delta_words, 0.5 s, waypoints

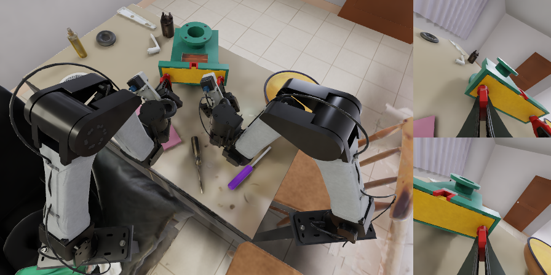R 61 503 444, 3 -1 100, 91 -42 -3, 10. L -106 506 450, 1 0 100, 80 -60 -1, 10. Camera 605, 4 89 46, 100 -4 0

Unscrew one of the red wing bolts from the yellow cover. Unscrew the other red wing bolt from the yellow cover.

R right 1 down 5 tipnear 2 tipright 41 open 16 L right 2 down 1 near 1 tipnear 1 cw 1 tipright 41 open 16
